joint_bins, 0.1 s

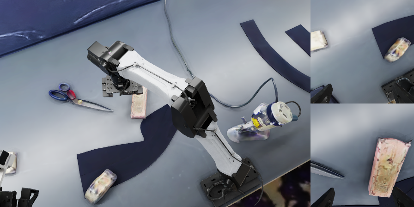R joints 27 135 127 -78 1 46, 424 -16 87, 6 2 -100, -33 -94 -4, 90. L joints 38 79 84 -88 16 67, 215 338 223, 25 -16 -95, -50 -87 1, 94. Camera 66 25 801, 35 -16 -92, -42 -91 0

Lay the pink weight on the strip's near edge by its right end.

126 127 127 125 127 129 255 128 128 128 128 128 128 254
